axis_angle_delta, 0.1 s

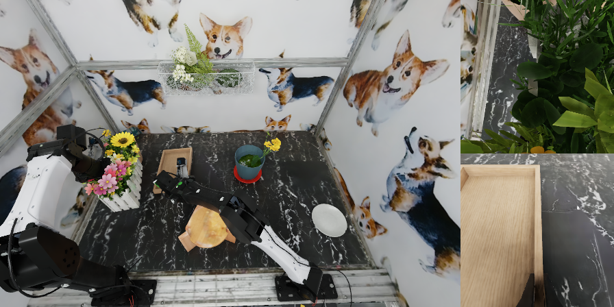R 417 138 42, 76 1 -65, 5 -100 4, 9. L 336 394 208, 34 7 -94, 20 -98 0, 6. Camera -60 -50 794, 64 -1 -77, -2 -100 0

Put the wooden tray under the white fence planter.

right position: 0.4 0.8 1.1; rotation: 0.58 -0.75 -0.31 3.3; gripper: 0.0
left position: 0.1 0.0 -0.2; rotation: -0.26 0.94 0.23 0.4; gripper: 0.0
